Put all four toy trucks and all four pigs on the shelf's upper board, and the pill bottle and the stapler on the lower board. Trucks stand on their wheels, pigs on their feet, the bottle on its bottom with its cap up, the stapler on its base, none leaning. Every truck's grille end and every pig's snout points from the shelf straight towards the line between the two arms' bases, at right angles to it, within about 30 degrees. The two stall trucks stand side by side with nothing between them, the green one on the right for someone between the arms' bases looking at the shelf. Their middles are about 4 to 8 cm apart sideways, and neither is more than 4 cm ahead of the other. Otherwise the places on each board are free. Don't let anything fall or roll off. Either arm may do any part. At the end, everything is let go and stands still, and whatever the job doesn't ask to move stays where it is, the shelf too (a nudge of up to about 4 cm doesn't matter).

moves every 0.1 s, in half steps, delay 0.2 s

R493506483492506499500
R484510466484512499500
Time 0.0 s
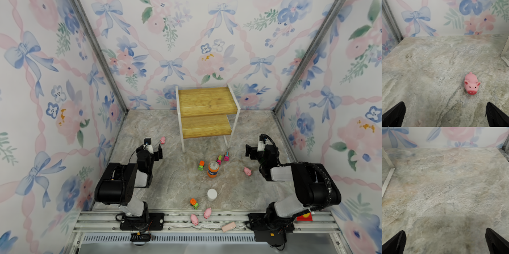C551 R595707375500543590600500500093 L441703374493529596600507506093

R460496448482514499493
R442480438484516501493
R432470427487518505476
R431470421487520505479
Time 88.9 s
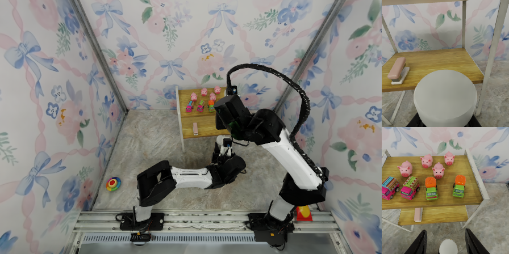C551 R533618358496551586600497506045 L536670359495514599600505504037

L515496583502500489490
L510514563501502492490
L510518553503504493490
L510512543505504493490
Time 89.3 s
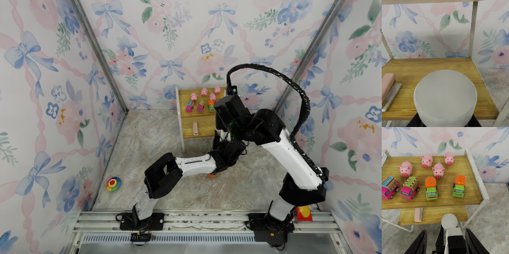C551 R533618358496551586600497506045 L536669375489515598599503510037

L511506539505504493490
L510502533505504493490
L510498531505504493490
L507496527505502493490
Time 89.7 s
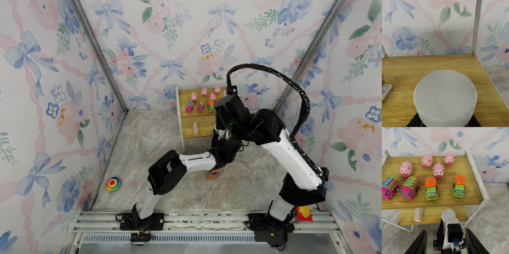C551 R533618358496551586600497506045 L535675381489517598599504511037

L505500526505502495490
L506500519
L505500515
L506500513
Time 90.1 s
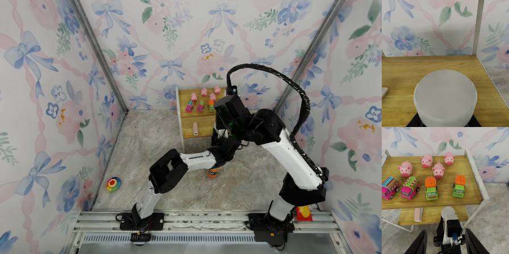C551 R533618358496551586600497506045 L535675383489516598599503511037

L506500511
L506500511
L506500511
L506500509
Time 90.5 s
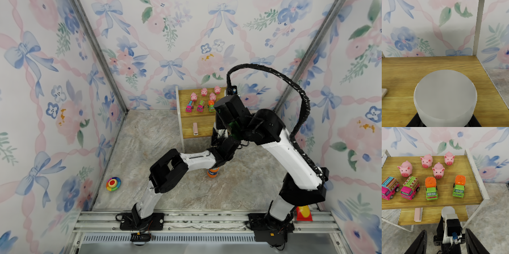C551 R533618358496551586600497506045 L535675384489515598599503511037

L505500505
L505500503
hold
hold
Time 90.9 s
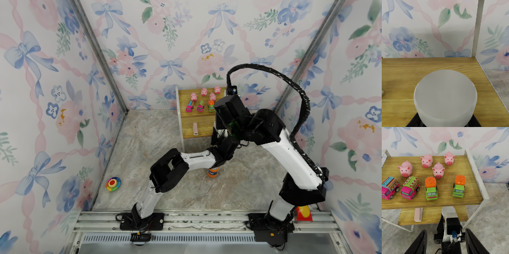C551 R533618358496551586600497506045 L536675385490514598599502510037

hold
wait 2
L500500500498500500530
L500500500498500500530
L500500498498500500526
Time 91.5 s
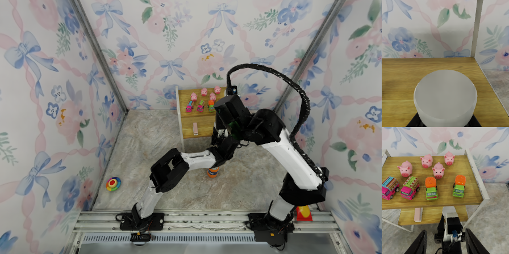C551 R533618358496551586600497506045 L536675385490514598600501510038

hold
hold
L498498498
L494494487500496500500
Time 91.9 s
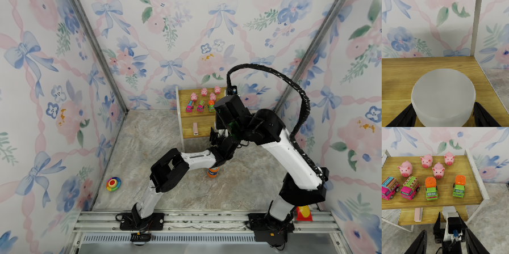C551 R533618358496551586600497506045 L536676385490515598600503509065

L491494475500494502500
L492490459501494504500
L490484447501494504500
L488482425499494506500
